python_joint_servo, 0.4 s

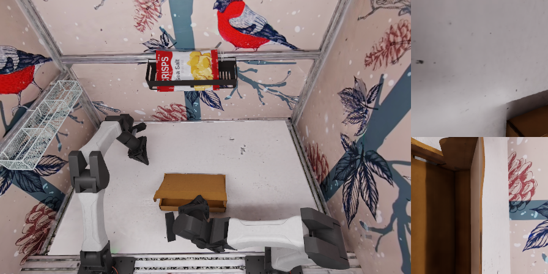R joints 79 77 44 -10 49 -43, 200 -42 155, 83 33 -45, 48 -2 87, 1. L joints -2 133 119 -76 28 1, 406 212 80, -1 -48 -88, -4 -88 48, 0. Camera -127 -76 887, 65 1 -76, 0 -100 -2
right.servo_j([1.385, 1.345, 0.768, -0.183, 0.852, -0.749])
right.gripper.move(0.001)
left.servo_j([-0.031, 2.319, 2.072, -1.319, 0.492, 0.016])
left.gripper.move(0.000)

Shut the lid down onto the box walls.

right.servo_j([1.387, 1.347, 0.768, -0.215, 0.867, -0.737])
right.gripper.move(0.000)
